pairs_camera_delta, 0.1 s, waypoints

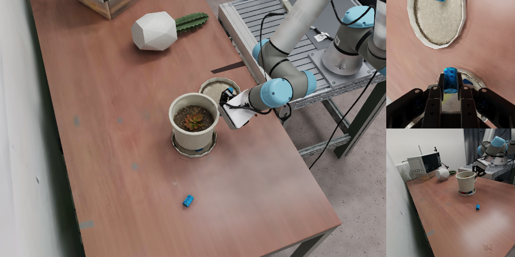R 106 -60 1289, -42 13 90, 54 83 13, 21. Camera 1153, 0 -54 -84

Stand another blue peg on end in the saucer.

position x=-10 y=-19 z=+38 rotation rx=-8.2 ry=+1.9 rz=+12.7 grip=-21
